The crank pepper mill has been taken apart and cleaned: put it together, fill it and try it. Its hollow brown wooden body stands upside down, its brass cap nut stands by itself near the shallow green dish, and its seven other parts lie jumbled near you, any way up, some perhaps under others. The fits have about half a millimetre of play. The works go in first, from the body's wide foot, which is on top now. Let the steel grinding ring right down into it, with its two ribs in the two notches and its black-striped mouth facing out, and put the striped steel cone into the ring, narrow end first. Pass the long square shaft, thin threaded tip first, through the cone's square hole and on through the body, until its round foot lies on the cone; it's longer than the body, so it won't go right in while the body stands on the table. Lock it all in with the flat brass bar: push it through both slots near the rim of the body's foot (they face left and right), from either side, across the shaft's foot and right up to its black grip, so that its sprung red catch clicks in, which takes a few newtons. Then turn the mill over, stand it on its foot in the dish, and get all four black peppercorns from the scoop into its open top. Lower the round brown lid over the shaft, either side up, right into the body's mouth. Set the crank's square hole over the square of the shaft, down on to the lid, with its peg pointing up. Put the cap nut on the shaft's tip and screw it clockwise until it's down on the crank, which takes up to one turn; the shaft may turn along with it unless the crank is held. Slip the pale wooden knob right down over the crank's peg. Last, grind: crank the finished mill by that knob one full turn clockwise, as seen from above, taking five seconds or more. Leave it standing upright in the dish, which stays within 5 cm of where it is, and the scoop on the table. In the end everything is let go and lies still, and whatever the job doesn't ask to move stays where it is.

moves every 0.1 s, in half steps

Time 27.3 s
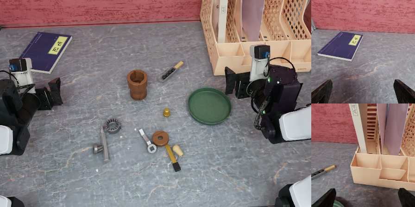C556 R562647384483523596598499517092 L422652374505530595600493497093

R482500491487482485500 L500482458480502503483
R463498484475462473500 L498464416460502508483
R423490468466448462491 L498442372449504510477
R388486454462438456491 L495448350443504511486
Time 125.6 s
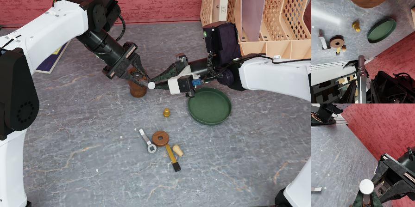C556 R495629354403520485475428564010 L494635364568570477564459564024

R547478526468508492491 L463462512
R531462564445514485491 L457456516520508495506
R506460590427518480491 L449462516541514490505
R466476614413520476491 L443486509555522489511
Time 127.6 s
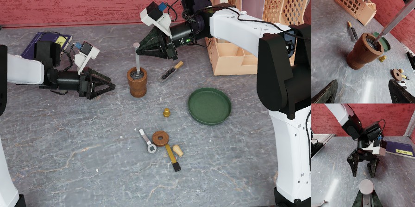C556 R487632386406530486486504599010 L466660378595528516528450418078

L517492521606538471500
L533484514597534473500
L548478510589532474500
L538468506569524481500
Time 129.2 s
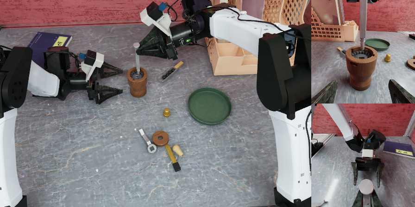C556 R487632386406530486486504599010 L473662380600506505505498400078

L500494502
L500494504
L500494504
L500494504
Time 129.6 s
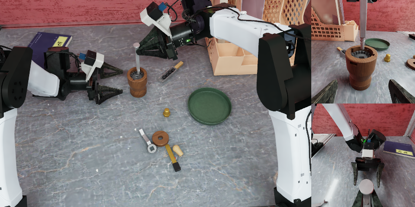C556 R487632386406530486486504599010 L473662380600506505505498400078

L500494504
L500494504
L500494502
L500496502
L500496502
L500496502
hold
L500496502
L518494503
L534494504
L536494506
L540500504
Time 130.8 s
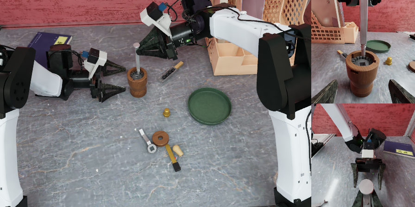C556 R487632386406530486486504599010 L476660380600506505505500400078

L536504506
L532508508
L524512507
L522516507496496500500
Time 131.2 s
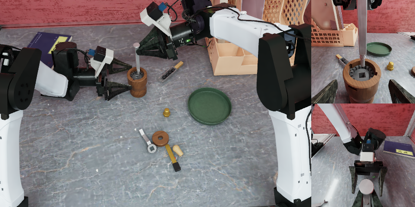C556 R487632386406530486486504599010 L480658381600506504504501400078

L520520507496496500500
L522524505494496502500
L524530503494496502500
L522534503492496502500
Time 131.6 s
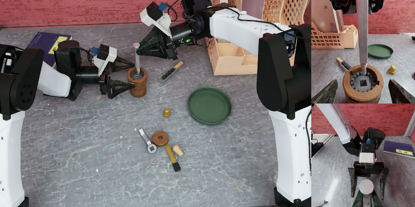C556 R487632386406530486486504599010 L483657381600505505505502400078

L514534503492496502500
L508536502492496502500
L504536502492496502500
L504538502492496502500
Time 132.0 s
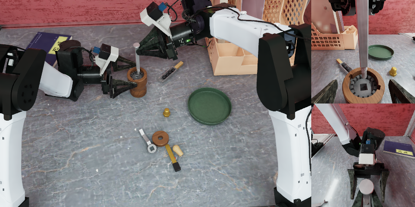C556 R487632386406530486486504599010 L483657381600505505505503400078

L504538502490498502500
L504534500492498502500
L504518500
L504502500
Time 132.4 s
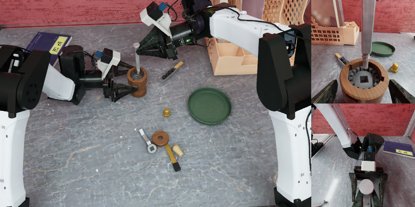C556 R487632386406530486486504599010 L484661381600506506506498400078

hold
hold
hold
L500498500500500500460
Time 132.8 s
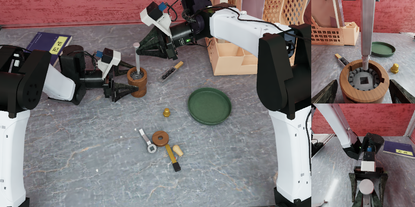C556 R487632386406530486486504599010 L484661381600506506506499400069

L500500500500500500460
L500500500500500500460
L500500500500500500460
L500500500500500500460
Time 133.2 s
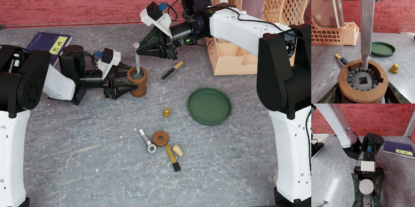C556 R487632386406530486486504599010 L484661381600506506506499400060

L498500500500500500460
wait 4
R498506500
R494512502
R492516502
R490522504
R490522502
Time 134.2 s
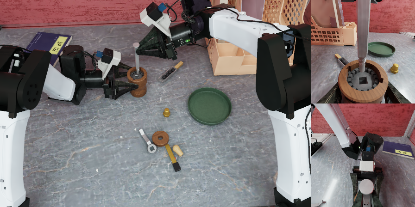C556 R486633386406530486486502599010 L484661381600506506506499400060

R492520500
R494514498
R494512496
R496512496
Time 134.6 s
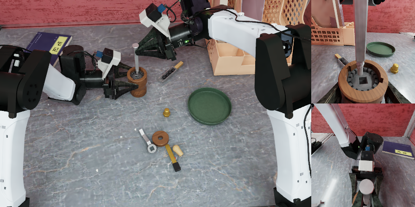C556 R486633387406530486486502599010 L484661381600506506506499400060

R496512496
R496514496
R498514496
R500512498
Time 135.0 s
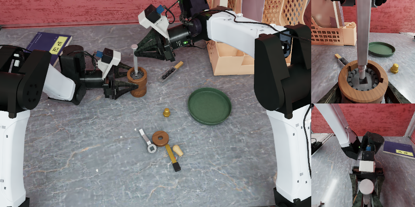C556 R485634386406530485486503599010 L484661381600506506506499400060

R502508500
hold
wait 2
R502504500
R502506502
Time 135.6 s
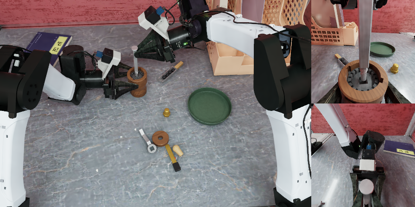C556 R485635386406530485486504599010 L484661381600506506506499400060

R502508502
R502506502
R502508502
R502508502
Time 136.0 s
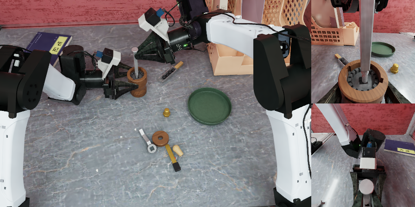C556 R485636386406530485486504599010 L484661381600506506506499400060

R500508504
R502510504
R502514502
R502514502
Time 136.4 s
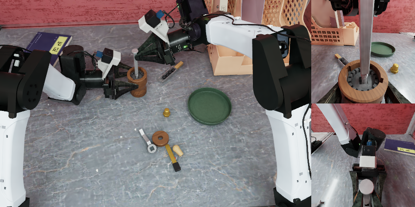C556 R485637386406530485486504599010 L484661381600506506506499400060

R502510504
R500506504
R502502504
R502500502
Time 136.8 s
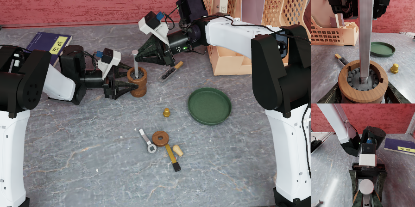C556 R485639386406530485486504599010 L484661381600506506506499400060

hold
R502504502
R502508502
R500510502
R502514502
R502514502
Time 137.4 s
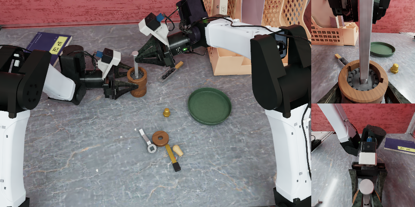C556 R485640386406530485486503599010 L484661381600506506506499400060

R502514502
R500516502
R500516502
R500516502
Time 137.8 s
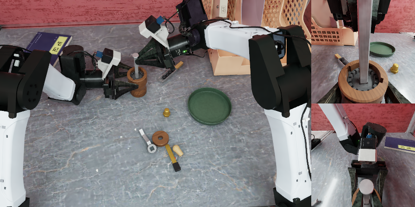C556 R485642386406530485486504599010 L484661381600506506506499400060

R500514502
R500514502
R500518502
R500518500
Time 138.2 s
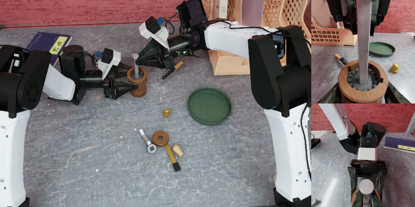C556 R485642386406529485486503599010 L484661381600506506506499400060

R500518500
R500518500
R500518502
R500518502
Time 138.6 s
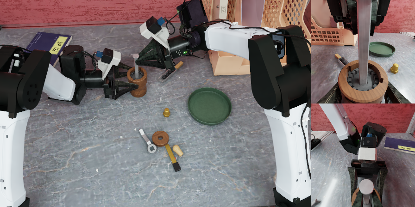C556 R486642386405529485485503599010 L484661381600506506506499400060

R500518502
R500518500
R500516502
R500502502
R500484502
R500486502
R500486502
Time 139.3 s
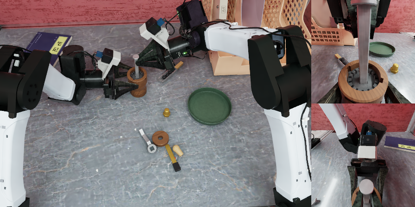C556 R486643386406530486486504599010 L484661381600506506506499400060

R500484500500494500491
R500486500500488502492
R500486500500484502492
R502484496502484504492
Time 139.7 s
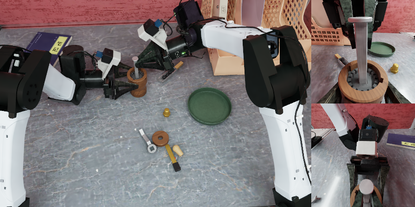C556 R485646386407532481482506598010 L484661381600506506506499400060

R504476496506498504492
R504474496506510506491
R504474500506522506491
R500450506508530506491
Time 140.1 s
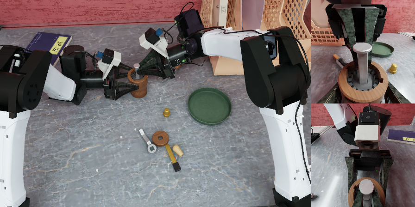C556 R486652385407532485486506599010 L485661380600505504504499400060

R498436510508514506492
R495434512506494508491 L498500506
R496438510506488508492 L498500506
R498452506506490508492 L498500506
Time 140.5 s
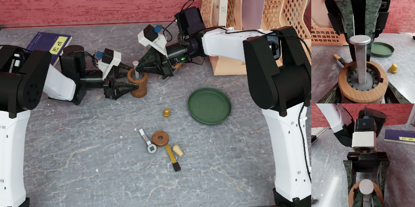C556 R485649386407534487489507599010 L484661381600506505505499400060

R500462500508492510491
R502464500506494510491
R502464502506494510491
R502464500504494510491
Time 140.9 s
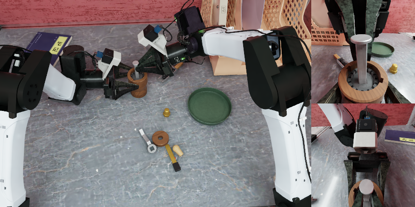C556 R485649386407534487488506599010 L484661381600506505505499400060

R500464500504494510491
R500464500504496508491
R498464500504496508491
R498468500504496508491
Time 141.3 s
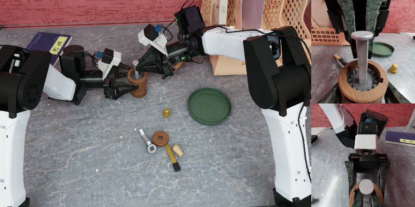C556 R485648385406532486487505599010 L484661381600506505505499400060

R498472500504496506491
R500478500504498504491
R500484500
R500488502
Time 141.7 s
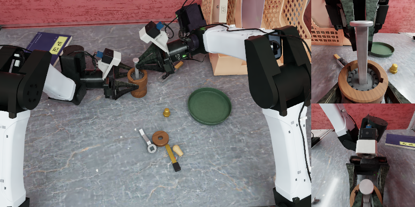C556 R485646386406530485486505599010 L484661381600506505505499400060

R500490502
R500490502
R500490502
R500490502
R500490502
R500490502
R500492502
R500494502
hold
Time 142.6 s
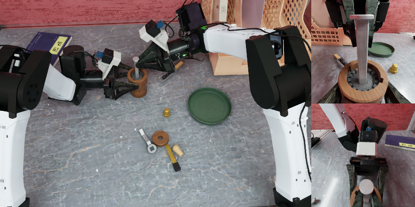C556 R485645386406530485486504599010 L484661381600506505505499400060

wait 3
R500512502
R500522502
R500532502
R500542500
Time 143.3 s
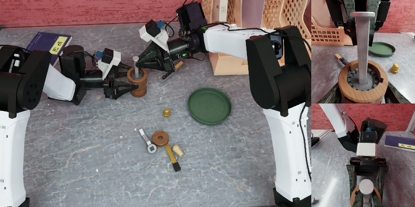C556 R485645386406529486486503599010 L484661381600506506506499400060

R500552500
R502562500
R502560500
R502558500494502496491
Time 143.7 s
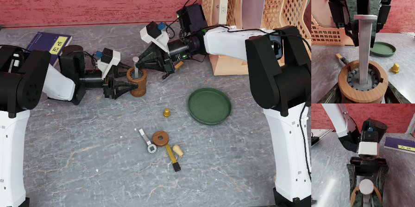C556 R485645386405528486485500599010 L484661382600506507507499400060

R502558500494502494514
R502558500492502494512
R502558500492502494510
R502562496488502491500
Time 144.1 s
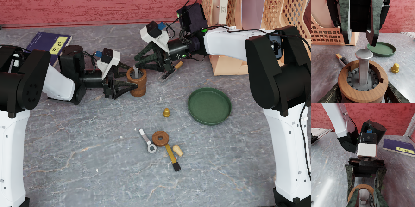C556 R485645387405527486485497599021 L484661382600506507507499400060

R504562494486502491500
R504554492486502491500
R530540497487504489500
R554524503487504487500
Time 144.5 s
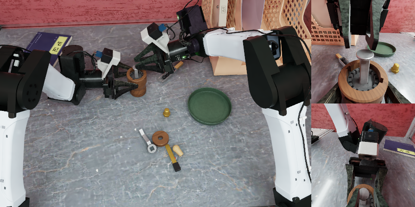C556 R485646386404525484483496598021 L484661382600506507507500400060

R572514494481522481500
R585506486475538473500
R581484442477556469508
R566442417489566469508
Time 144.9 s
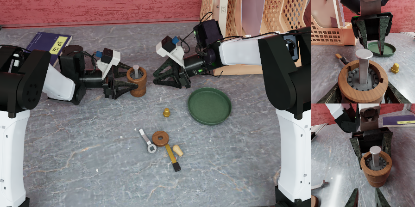C556 R500656378409540496503516599026 L484661382600506507507500400060

R553430394497570472508
R541438394501568474500
R537462392499568476506
R541482390495568478500
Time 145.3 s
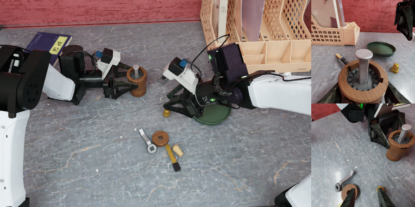C556 R507650353419556519533515593034 L484661382600506507507500400060

R542492386493570478506
R542496386493572478500
R546506384489576475505
R554518384485584473500
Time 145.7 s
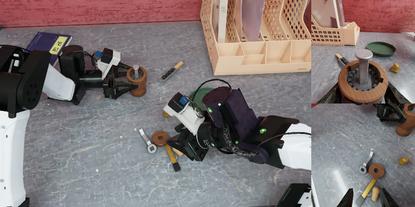C556 R509651327433566534554512583040 L484661382600506507507500400060

R561536395484596467500
R567548409484606463500
R562554465488608465500
R543538516497606476500
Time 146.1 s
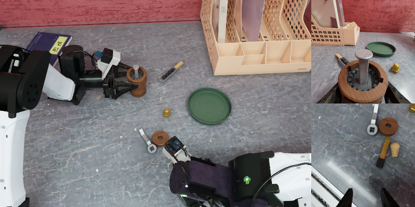C556 R514663308467584543581501559041 L484661382600506507507500400060

R530512542504582492500
R513486531508552504500
R503470522509528512500
R497468518509518512500
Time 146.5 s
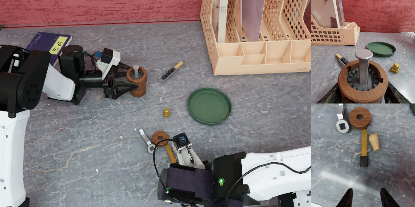C556 R518666311483585550593497537041 L484661382600506507507500400060

R495470516509512510500
R493470514510508508500
R493472512508506508500
R494478508506502506500
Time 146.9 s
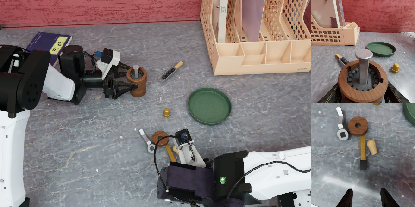C556 R517663312482583553594499533041 L484661382600506507507500400060

R498490504
hold
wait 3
R494516508
R487532515
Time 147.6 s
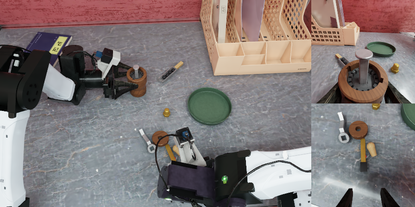C556 R517663313481582554594500533041 L484661382600506507507500400060

R483546523
R485552523
R491544516
R490538509
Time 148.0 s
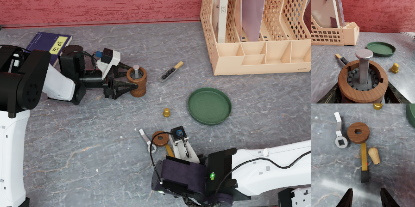C556 R515667317483581556595498532041 L484661382600506506507499400060

R492536508496496500500
R496538508494496498500
R500534504494498498500
R500532500494496498500
